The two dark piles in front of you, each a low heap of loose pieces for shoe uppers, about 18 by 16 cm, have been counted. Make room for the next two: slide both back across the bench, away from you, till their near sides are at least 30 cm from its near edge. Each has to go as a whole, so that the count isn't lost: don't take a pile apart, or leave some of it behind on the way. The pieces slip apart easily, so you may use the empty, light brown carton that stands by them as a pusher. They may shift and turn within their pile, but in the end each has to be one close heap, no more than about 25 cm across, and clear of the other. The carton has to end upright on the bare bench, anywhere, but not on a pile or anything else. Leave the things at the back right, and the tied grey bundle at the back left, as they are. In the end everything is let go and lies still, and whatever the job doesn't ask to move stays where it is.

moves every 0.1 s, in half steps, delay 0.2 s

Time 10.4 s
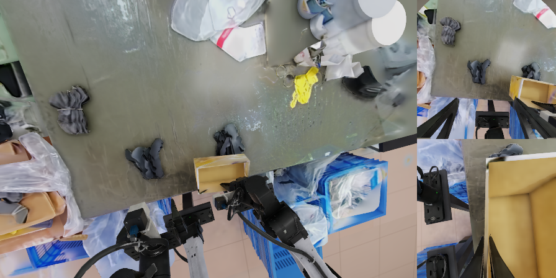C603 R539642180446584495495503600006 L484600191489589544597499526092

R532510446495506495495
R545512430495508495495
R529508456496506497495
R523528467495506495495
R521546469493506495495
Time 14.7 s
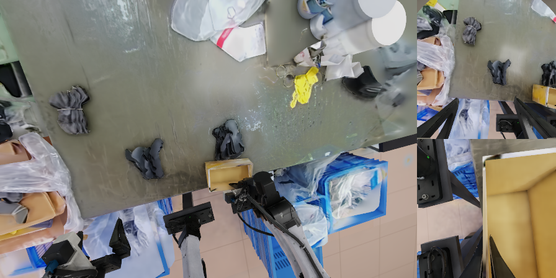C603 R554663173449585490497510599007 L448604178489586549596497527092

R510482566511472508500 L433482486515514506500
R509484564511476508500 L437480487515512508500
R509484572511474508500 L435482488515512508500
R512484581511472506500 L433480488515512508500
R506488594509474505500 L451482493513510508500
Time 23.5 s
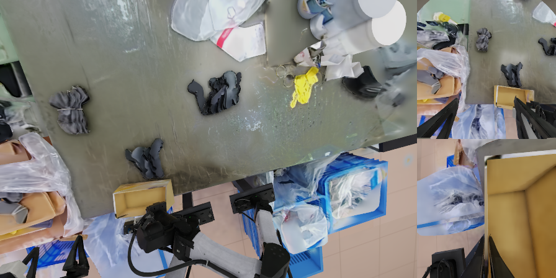C603 R467660155445582484498518598006 L427602171490581558598498519092

R501516589505494497495
R500516593505494497495
R500514595505494497495
R500512593503494496495
R500512593502494498495
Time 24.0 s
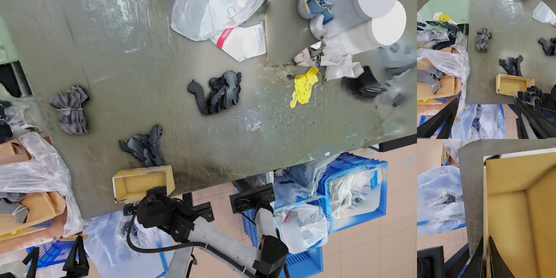C603 R467661170446583485497516599006 L427602171490581558598498519092

R500512593502494500495
R501512591502492500495
R501510589500492498495
R501510589500492500495
R501512591500492500495
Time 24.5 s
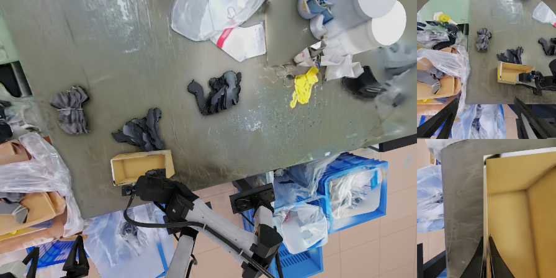C603 R467661187446583485496516599006 L427602171490581558598498519092

R501512591502492500495
R501512591502494500495
R497512590502504500495
R493512588500514500495
R487512575500528500495
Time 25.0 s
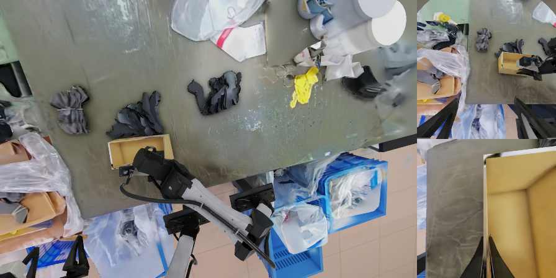C603 R467661203447583484495516599006 L427602171490581558598498519092

R482512564498540500495
R480512554498548498495
R478512549496554497495
R480512541497556495495
R478514537497558495495
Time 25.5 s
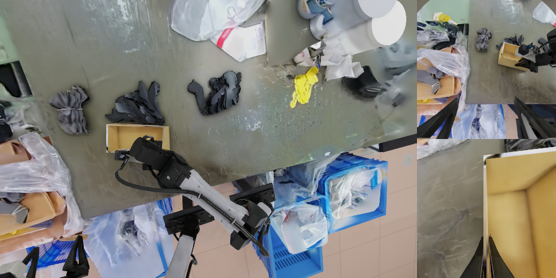C603 R463661215443582496515515598006 L427602171490581558598498519092

R475512533496560497495
R475510533496560497495
R475510533496560499495
R475510533496560499495
R477510533496560499495
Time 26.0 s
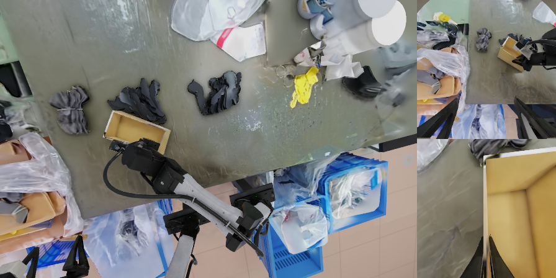C603 R459662219446583513543514589006 L427602171490581558598498519092

R479510531496558499495
R485486516500542498495
R491464507503528494495
R488470488507518493495
R475480480513512496495
